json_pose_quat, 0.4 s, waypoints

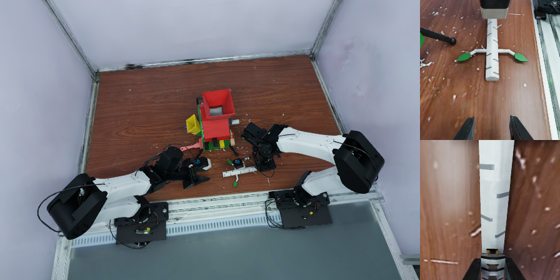R 135 -169 29, 0 1 -100, 99 11 0, 20. L 113 53 49, 9 -82 -57, -99 -11 0, 31. Camera -199 45 936, 46 -2 -89, -9 -100 -2
{"right": {"position": [0.135, -0.169, 0.029], "rotation": [0.003, -0.668, -0.744, -0.002], "gripper": 0.020}, "left": {"position": [0.113, 0.053, 0.049], "rotation": [0.308, 0.660, -0.592, 0.345], "gripper": 0.031}}

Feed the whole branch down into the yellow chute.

{"right": {"position": [0.135, -0.171, 0.027], "rotation": [-0.002, -0.667, -0.745, -0.005], "gripper": 0.015}, "left": {"position": [0.112, 0.053, 0.049], "rotation": [0.312, 0.658, -0.592, 0.345], "gripper": 0.032}}
